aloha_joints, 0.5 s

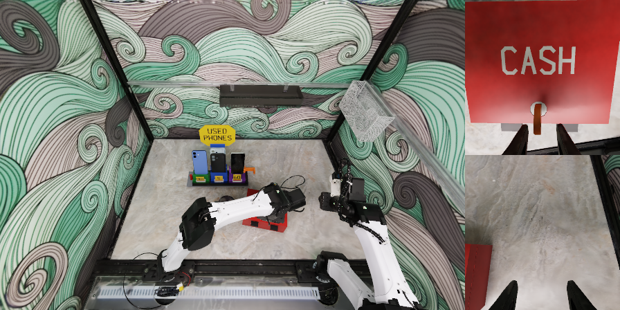R joints -7 51 47 -52 1 1, 236 -335 176, 57 -8 -82, -14 -99 0, 49. L joints -69 121 110 -71 -13 -58, 190 -94 129, 26 -4 -96, -18 -98 -1, 31. Camera -120 60 894, 64 0 -77, 0 -100 1
[-1.209, 2.116, 1.916, -1.245, -0.229, -1.013, 0.33, -0.120, 0.889, 0.823, -0.908, 0.009, 0.013, 0.53]

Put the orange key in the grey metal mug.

[-1.192, 2.093, 1.811, -1.152, -0.213, -0.991, 0.32, -0.120, 0.889, 0.823, -0.908, 0.009, 0.013, 0.54]
